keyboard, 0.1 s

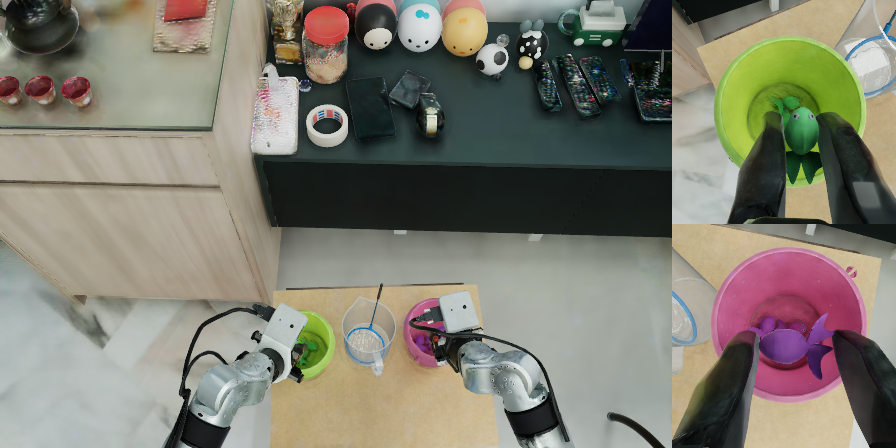R 162 978 308, -14 79 60, 97 1 23, 37. L -90 979 291, 29 79 54, 88 0 -48, 16. Camera 1295, -2 89 46, 100 2 0

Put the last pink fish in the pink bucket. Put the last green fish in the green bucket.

R> a1 f6 w2 k1 x6 L> d1 f5 w1 k1 j1 x6
